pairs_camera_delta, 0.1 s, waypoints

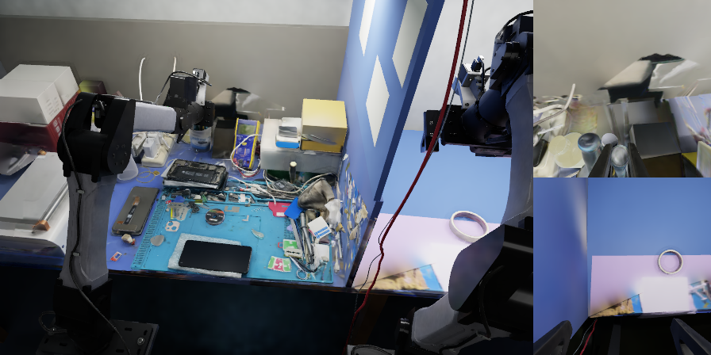R 325 -53 624, 5 29 95, 99 9 -7, 92. L -181 -199 1043, 15 -28 95, 98 17 -11, 15. Camera 709, 0 -72 -69

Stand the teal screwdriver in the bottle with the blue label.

R: position x=+0 y=+0 z=+0 | L: position x=+1 y=+0 z=+1 rotation rx=-0.4 ry=+0.2 rz=+0.2 grip=-4
